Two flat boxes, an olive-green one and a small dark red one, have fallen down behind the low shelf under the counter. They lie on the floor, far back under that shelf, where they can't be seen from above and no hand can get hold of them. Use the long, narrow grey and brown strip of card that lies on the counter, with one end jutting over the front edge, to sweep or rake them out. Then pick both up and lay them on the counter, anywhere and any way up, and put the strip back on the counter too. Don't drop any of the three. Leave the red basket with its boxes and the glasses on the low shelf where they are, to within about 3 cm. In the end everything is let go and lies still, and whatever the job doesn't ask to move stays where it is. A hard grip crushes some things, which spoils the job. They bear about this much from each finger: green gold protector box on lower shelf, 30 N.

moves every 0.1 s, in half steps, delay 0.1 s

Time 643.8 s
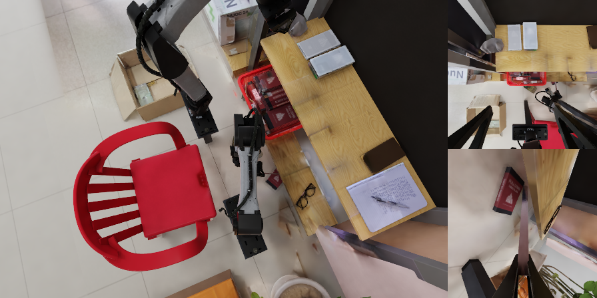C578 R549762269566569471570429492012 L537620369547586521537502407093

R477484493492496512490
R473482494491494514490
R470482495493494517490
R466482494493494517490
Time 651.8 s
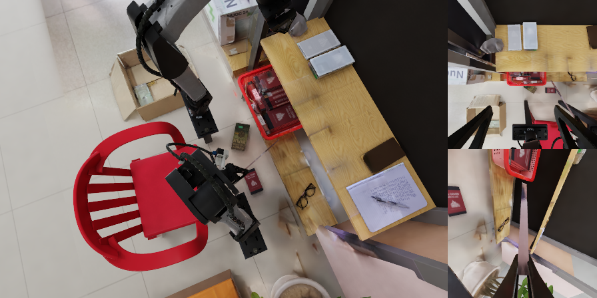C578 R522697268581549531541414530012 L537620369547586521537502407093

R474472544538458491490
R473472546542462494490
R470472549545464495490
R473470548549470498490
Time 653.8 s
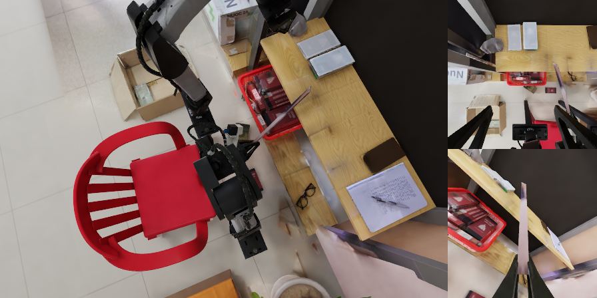C578 R534685294587512548545439435012 L537620369547586521537502407093

R555506551537524537490
R561508552539522537490
R564508557539518537490
R540506548531510528490
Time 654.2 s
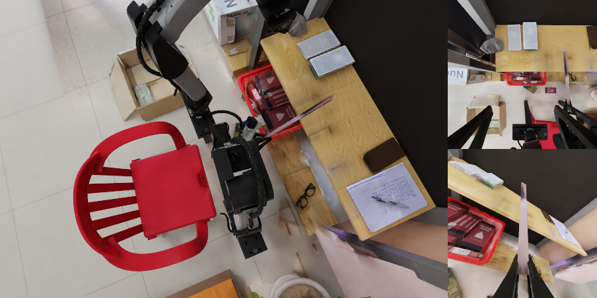C578 R545686300591519536540458419012 L537620369547586521537502407093

R541504550530504526490
R550504553532504527490
R547502552530502524490
R559500554533502523490
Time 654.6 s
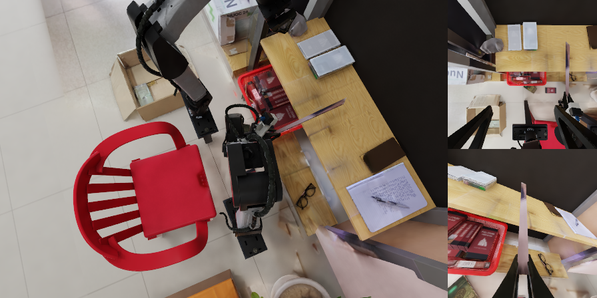C578 R555687304592525531538473411012 L537620369547586521537502407093

R557500560535498523490
R559500560535496523490
R566502562535492521490
R565508562533488521490
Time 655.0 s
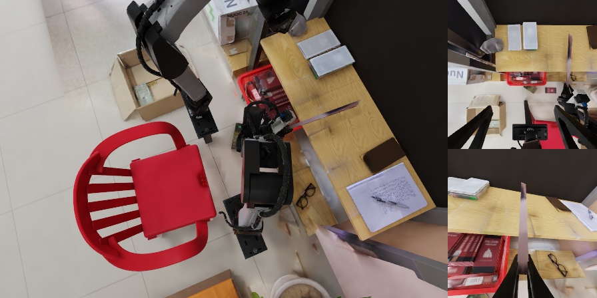C578 R565686309590530532536491407012 L537620369547586521537502407093

R547512557527486515490
R524526549517486512490
R508538542512486510490
R498532535508488507490
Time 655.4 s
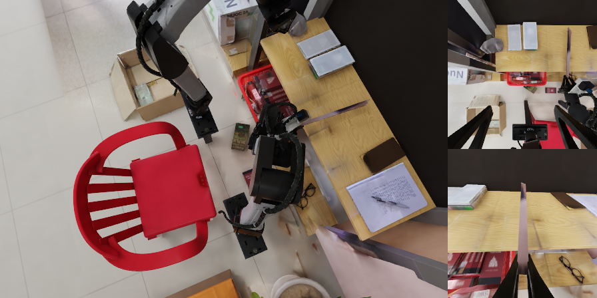C578 R573689313587533535537501407012 L537620369547586521537502407093

R499534529506490506490
R502528526506494506490
R504530526506494506490
R504524522507496504490
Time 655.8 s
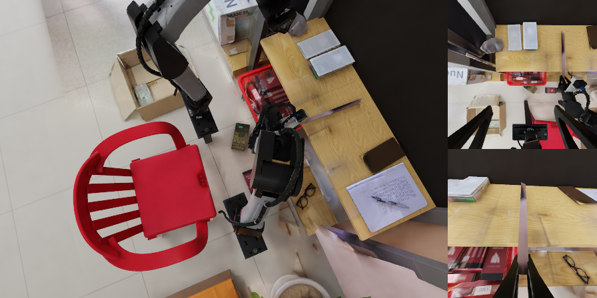C578 R572693314585536537540500408012 L537620369547586521537502407093

R503524518507496504490
R501524517507496504490
R500524519508496502490
R502526520510496503490
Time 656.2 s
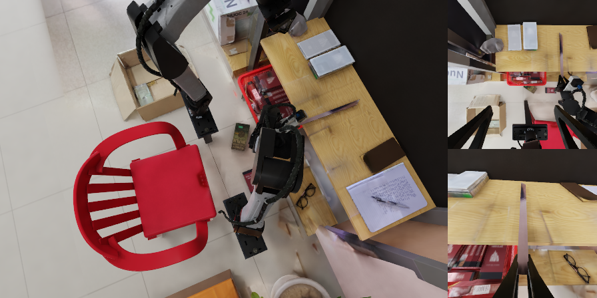C578 R572696314585538537540500408012 L537620369547586521537502407093

R502526520510496503490
R502518520510496503490
R501516517508496502490
R500514515508496502490
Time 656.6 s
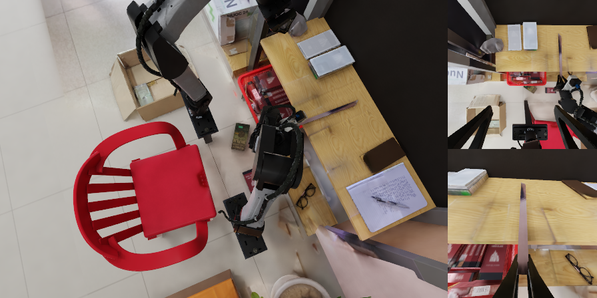C578 R573698315585538537540501408012 L537620369547586521537502407093

R500514515508496502490
R500514515508496502490
R500514515505496504490
R498512512505496504490
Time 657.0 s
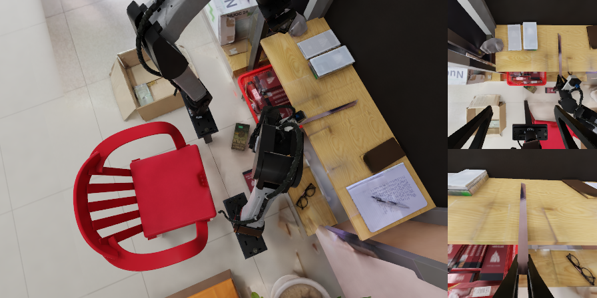C578 R573698315585537538540502408012 L537620369547586521537502407093

R497508510
R496508505
R497506501
R497506501
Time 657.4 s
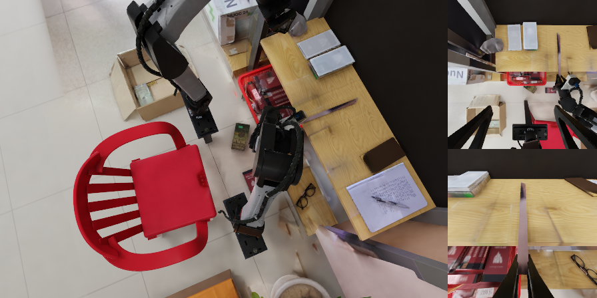C578 R573699316584537539540505409012 L537620369547586521537502407093

R498504499
R499504497
R499504497
R499504497
R499504497
R499504497
R499502497
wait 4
R499502497498500499540
R501502498498500499540
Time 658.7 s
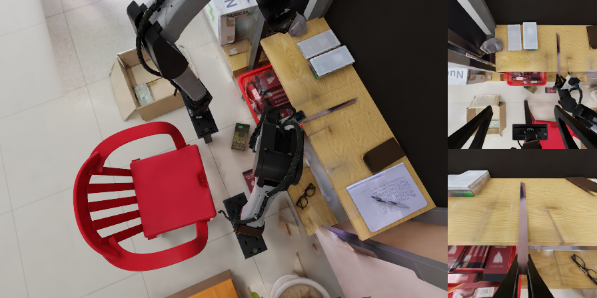C578 R573700317583538540542505409023 L537620369547586521537502407093

R501498498501502498540
R504492499503504497540
R504490501503504497537
R506490500503504497518
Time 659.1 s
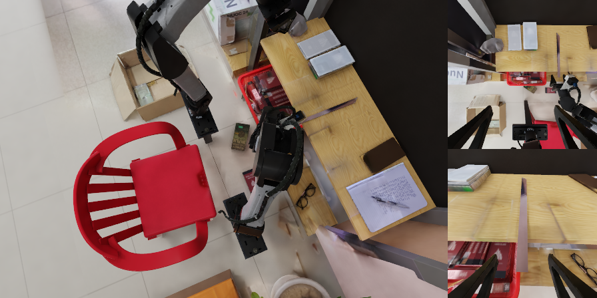C578 R572701316583540540542504409090 L537620369547586521537502407093

R504492499
R504492499
R504492501
R504492501
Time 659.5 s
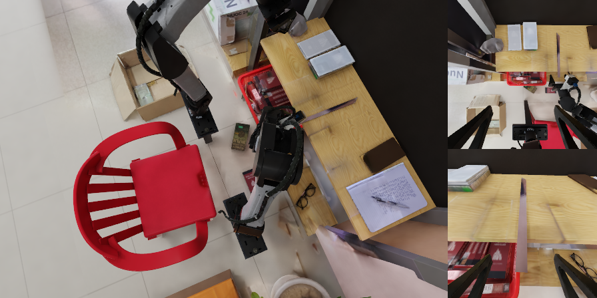C578 R572700316583539539541503409092 L537620369547586521537502407093

R503492503
R501494503
R475490492
R449488482
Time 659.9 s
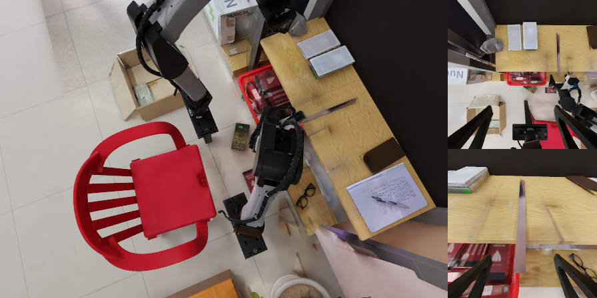C578 R573700316584538538540503409092 L537620369547586521537502407093

R445504475489492501500
R452516473479486502500
R475528473470482501500
R481540473461478503500
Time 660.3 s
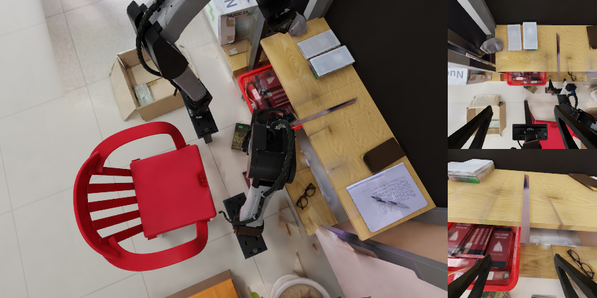C578 R565703313582541540545497411092 L537620369547586521537502407093

R480552475455472503500
R476564476450468505500
R475576471447466509500
R475582467445464510500
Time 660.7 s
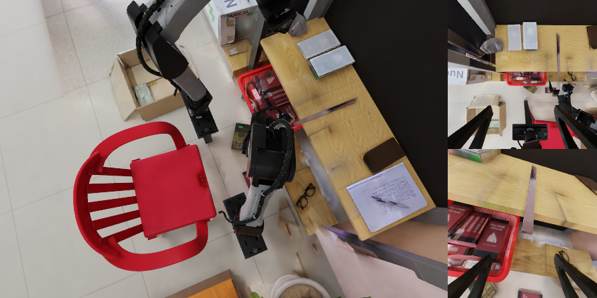C578 R563708311578547541555481418092 L537620369547586521537502407093

R473582465445464510500
R472582462446462513500
R471584459448462513500
R471582459447462515500
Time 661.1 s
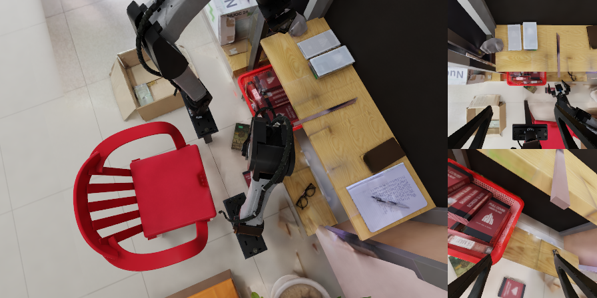C578 R561717307570559540567466434092 L537620369547586521537502407093

R469582459449462516500
R469582459448460518500
R467582456450460518500
R466582456450460520500
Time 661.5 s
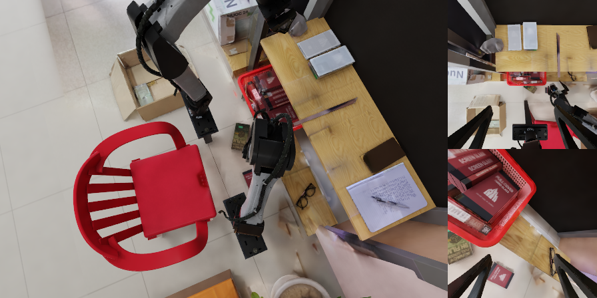C578 R558727302561570536577456454092 L537620369547586521537502407093

R465580458452460521500
R462580459453460523500
R464580455455460524500
R461582450454460526500
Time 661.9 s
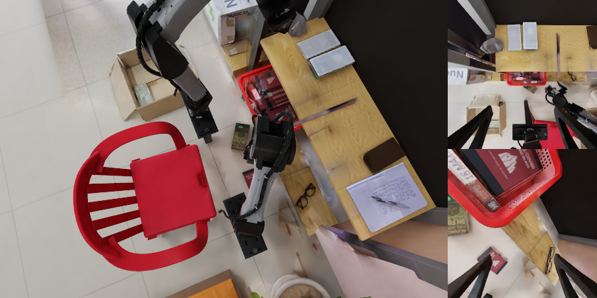C578 R556737298551581530586455477092 L537620369547586521537502407093

R458586445456458528500
R457588443456458528500
R456590440459458529500
R452590437463460532500
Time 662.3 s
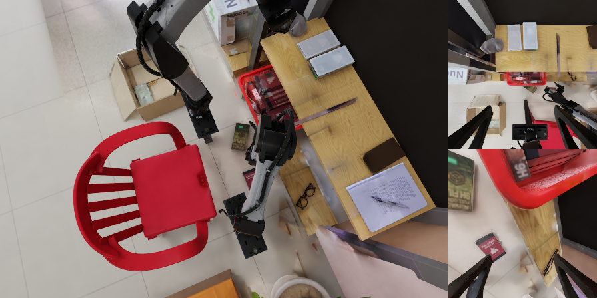C578 R553749292539589522592460500092 L537620369547586521537502407093

R458570447470468528500
R460568446475470528500
R462572446477472526500
R462580440477472526500
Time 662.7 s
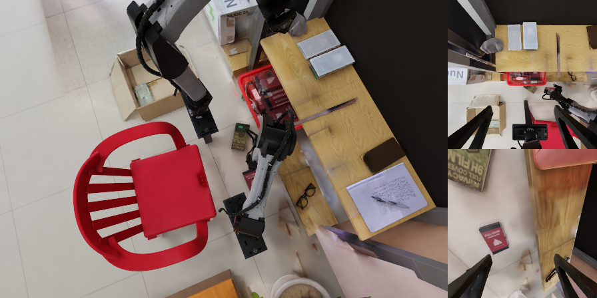C578 R550759286528595516594469516092 L537620369547586521537502407093

R462584434480474525500
R464580434484476524500
R467580437487480523500
R472554456492484520500
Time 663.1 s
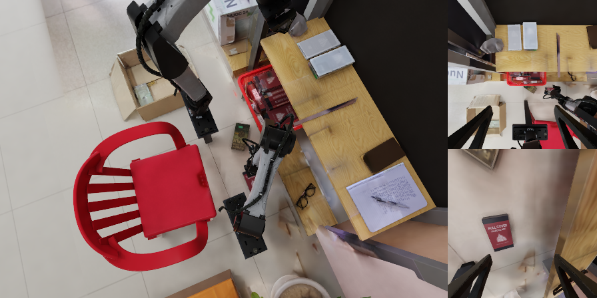C578 R548773277521597509594477527092 L537620369547586521537502407093

R472554456494488519500
R471558453495492517500
R470568447495494517500
R469554446492496519500
